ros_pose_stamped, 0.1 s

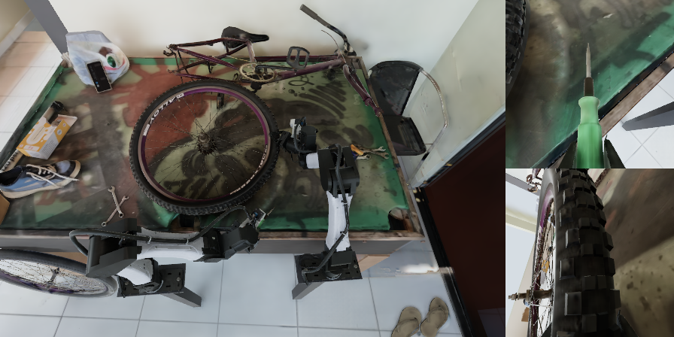R 549 -165 101, 68 69 -24, 16 -46 -87, 42. L 139 -54 98, 54 -53 -66, -71 -71 -2, 20. Camera -171 -30 978, 54 -3 -84, -7 -100 -1
right_pose: {position: {x: 0.5487, y: -0.1646, z: 0.1007}, orientation: {x: -0.778, y: 0.126, z: -0.353, w: 0.503}}
right_gripper: {position: 0.0419}
left_pose: {position: {x: 0.1389, y: -0.0536, z: 0.0978}, orientation: {x: 0.839, y: -0.352, z: 0.385, w: 0.152}}
left_gripper: {position: 0.0196}

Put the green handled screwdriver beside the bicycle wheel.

right_pose: {position: {x: 0.5331, y: -0.1564, z: 0.0266}, orientation: {x: -0.816, y: 0.137, z: -0.298, w: 0.477}}
right_gripper: {position: 0.0737}
left_pose: {position: {x: 0.1388, y: -0.0534, z: 0.0976}, orientation: {x: 0.839, y: -0.352, z: 0.385, w: 0.152}}
left_gripper: {position: 0.0000}
